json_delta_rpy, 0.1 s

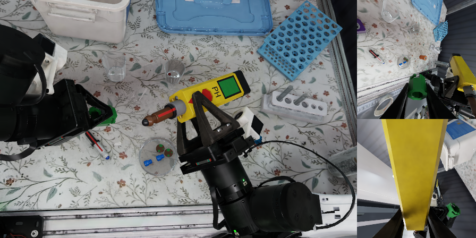R 165 -68 298, 87 43 23, 0 48 -88, 35. L 167 72 247, 29 -62 -73, 12 -73 67, 31. Camera -1 3 694, 34 -12 -93, -4 -99 11

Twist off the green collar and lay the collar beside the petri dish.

{"right": {"position": {"x": 0.8, "y": -0.5, "z": 0.0}, "rotation": {"roll": -0.1, "pitch": -0.1, "yaw": -0.1}, "grip": 0.00}, "left": {"position": {"x": 3.9, "y": -3.4, "z": -12.5}, "rotation": {"roll": 3.0, "pitch": 1.2, "yaw": -0.7}, "grip": 0.00}}
